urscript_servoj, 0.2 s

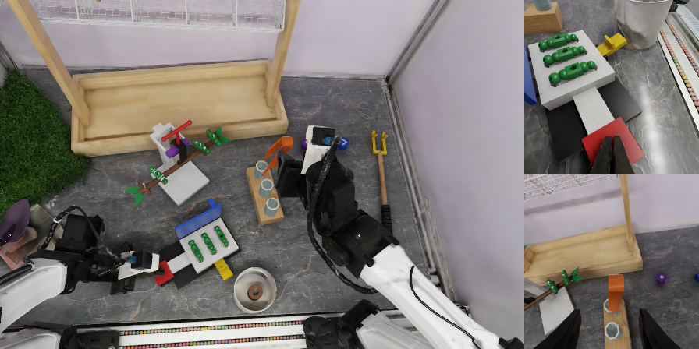R joints 32 63 48 -11 18 22, 336 -164 243, 89 17 -42, 8 -97 -21, 55. L joints -11 79 18 -13 57 73, 154 129 36, -2 -85 -52, -100 2 0, 0. Camera 5 -6 865, 42 -13 -90, -6 -99 11
servoj([0.5588, 1.1009, 0.8395, -0.2005, 0.3137, 0.3842]) # right
rq_move(101) # right
servoj([-0.1849, 1.3727, 0.3124, -0.2351, 1.0010, 1.2787]) # left
rq_move(255) # left

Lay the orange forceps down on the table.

servoj([0.5537, 1.0970, 0.8403, -0.1942, 0.3073, 0.3843]) # right
rq_move(99) # right
servoj([-0.1856, 1.3697, 0.3069, -0.2320, 0.9776, 1.2740]) # left
